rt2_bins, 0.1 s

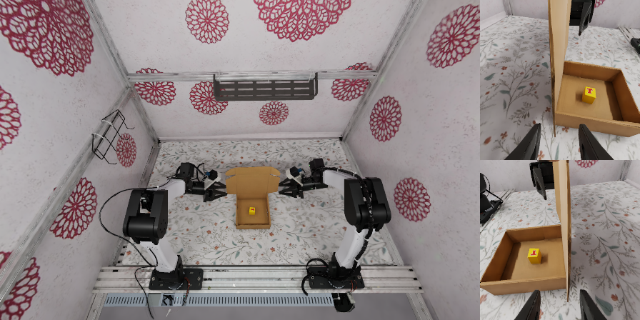R 337 -130 113, 2 95 -32, 99 -5 -9, 39. L 332 127 113, 10 -93 -36, -99 -13 7, 40. Camera -126 41 891, 63 1 -78, -1 -100 -2

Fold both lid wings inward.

0 128 131 127 128 129 128 144 128 126 127 128 129 129 145
